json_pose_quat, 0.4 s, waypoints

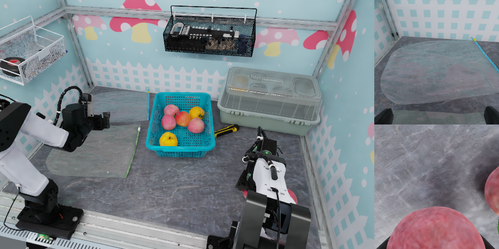R 188 -340 53, 26 -7 -96, -38 -93 -3, 70. L 395 317 119, 94 15 -31, 15 -99 -1, 94. Camera -242 -194 744, 71 14 -69, 19 -98 0
{"right": {"position": [0.188, -0.340, 0.053], "rotation": [0.011, 0.972, -0.192, 0.135], "gripper": 0.070}, "left": {"position": [0.395, 0.317, 0.119], "rotation": [0.047, -0.808, -0.061, -0.584], "gripper": 0.094}}

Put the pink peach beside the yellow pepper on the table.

{"right": {"position": [0.191, -0.338, 0.034], "rotation": [0.001, 0.970, -0.191, 0.149], "gripper": 0.067}, "left": {"position": [0.396, 0.317, 0.119]}}
